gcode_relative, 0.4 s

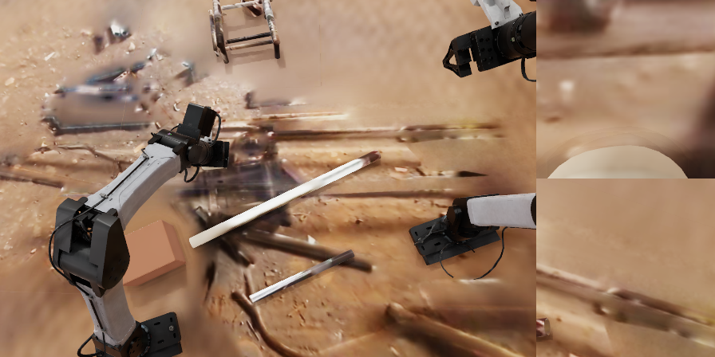R 277 -448 313, 46 -1 -89, -1 -100 1, 95. L 387 104 38, 30 -13 -94, -39 -92 0, 72. Camera -10 0 856, 32 -2 -95, -31 -95 -9

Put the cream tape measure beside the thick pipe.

T2 G91 G1 X-35.3 Y-55.1 Z-3.3 A0.2 B1.9 C-23.9 S56.4
